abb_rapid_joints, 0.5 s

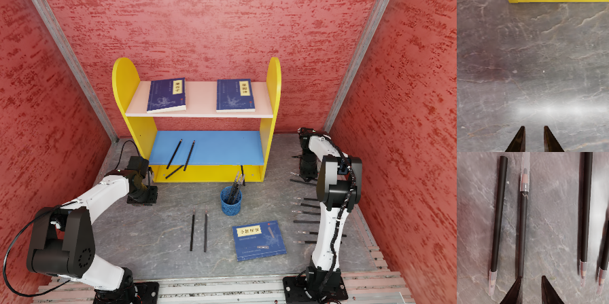R joints -6 125 101 -67 11 96, 409 -384 61, -4 -19 -98, -98 21 0, 19. L joints -5 89 56 -44 -1 -5, 310 281 79, 23 0 -97, -1 -100 0, 19. Camera -125 -22 855, 66 -2 -75, -3 -100 0
T_ROB_R: MoveAbsJ [-6.4,125.3,100.6,-66.6,10.6,95.6], vmax, fine, tool0;
T_ROB_R: g_MoveTo 18.8;
T_ROB_L: MoveAbsJ [-5.5,88.7,56.4,-44.0,-1.4,-4.8], vmax, fine, tool0;
T_ROB_L: g_MoveTo 18.6;

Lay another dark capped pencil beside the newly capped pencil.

T_ROB_R: MoveAbsJ [-8.0,130.3,107.1,-69.4,11.6,98.5], vmax, fine, tool0;
T_ROB_R: g_MoveTo 19.1;
T_ROB_L: g_MoveTo 19.3;
